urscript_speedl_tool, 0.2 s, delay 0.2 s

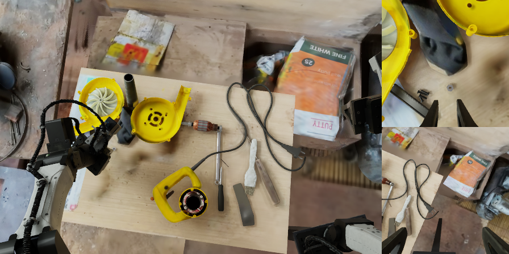R 367 649 232, -11 87 47, 97 -1 26, 94. L -240 921 193, 29 89 35, 77 0 -64, 24. Camera 962, 0 96 27, 100 0 0

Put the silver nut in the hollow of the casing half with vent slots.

speedl(in_tool([0.000, 0.000, 0.000, 0.00, 0.00, 0.00]), a=5) # right
rq_move(0) # right
speedl(in_tool([0.001, 0.008, 0.018, 0.00, 0.00, 0.00]), a=5) # left
rq_move(192) # left
